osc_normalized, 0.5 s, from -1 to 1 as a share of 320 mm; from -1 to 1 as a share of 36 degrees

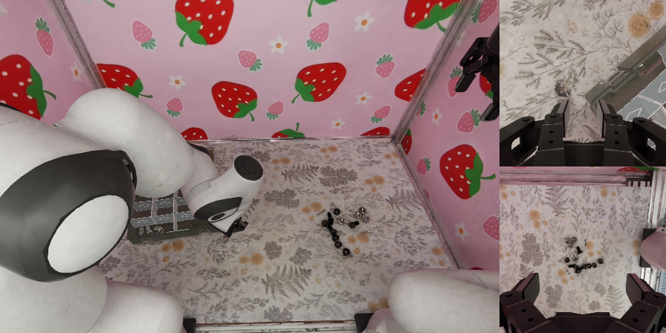R 321 -385 519, 0 0 -100, -100 -1 0, 85. L 307 148 88, 10 28 -96, 50 82 29, 29. Camera -114 53 866, 64 0 -77, -2 -100 -2

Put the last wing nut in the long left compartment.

[0.000, 0.000, 0.000, 0.000, 0.000, 0.000, -1.00, -0.018, -0.096, -0.032, 0.087, 0.058, -0.220, 0.33]
